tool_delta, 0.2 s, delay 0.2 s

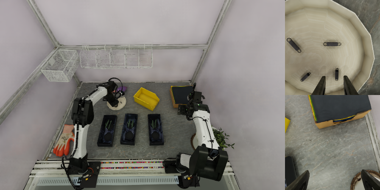R 299 712 428, 11 88 47, 98 -1 -21, 91. L -238 848 581, 13 99 10, 64 -1 -77, 29. Camera 877, -1 78 63, 100 1 0

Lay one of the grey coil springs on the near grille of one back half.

R500500500500500500501 L497502506500499500499
